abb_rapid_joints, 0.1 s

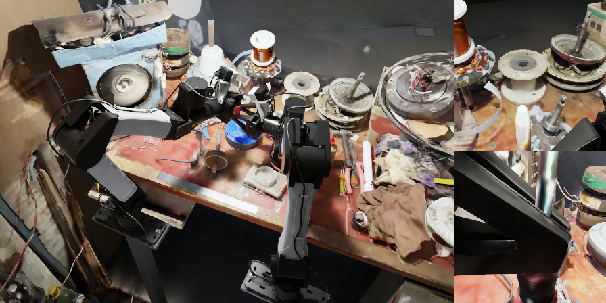R joints 20 115 58 47 -62 -9, 385 75 167, 13 99 -7, 99 -13 -1, 44. L joints -21 74 36 26 3 -1, 388 80 224, 90 -39 -22, -39 -92 1, 6. Camera -400 -253 999, 58 27 -77, 43 -90 0
T_ROB_R: MoveAbsJ [20.4,114.7,58.0,46.8,-62.0,-9.2], vmax, fine, tool0;
T_ROB_R: g_MoveTo 44.2;
T_ROB_L: MoveAbsJ [-20.7,74.2,36.4,25.9,2.8,-0.6], vmax, fine, tool0;
T_ROB_L: g_MoveTo 6.1;

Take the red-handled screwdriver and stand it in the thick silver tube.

T_ROB_R: MoveAbsJ [15.1,112.1,57.3,40.1,-67.5,-13.6], vmax, fine, tool0;
T_ROB_R: g_MoveTo 44.6;
T_ROB_L: MoveAbsJ [-20.6,73.7,38.1,25.4,0.4,-0.9], vmax, fine, tool0;
T_ROB_L: g_MoveTo 0.0;
